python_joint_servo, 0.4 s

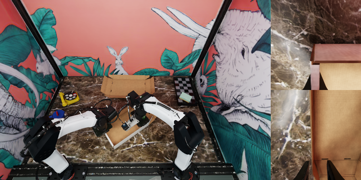R joints 40 100 80 -67 -5 -86, 243 -81 103, -2 10 -99, 80 59 4, 29. L joints -42 95 57 -50 -10 -78, 227 134 33, 14 9 -99, 58 -81 1, 8. Camera -126 -58 870, 64 -1 -77, -1 -100 0
right.servo_j([0.703, 1.744, 1.400, -1.166, -0.081, -1.501])
right.gripper.move(0.029)
left.servo_j([-0.739, 1.650, 0.998, -0.870, -0.168, -1.367])
left.gripper.move(0.008)

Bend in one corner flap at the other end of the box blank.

right.servo_j([0.682, 1.718, 1.478, -1.239, 0.015, -1.164])
right.gripper.move(0.030)
left.servo_j([-0.620, 1.723, 1.074, -0.819, -0.160, -0.979])
left.gripper.move(0.000)
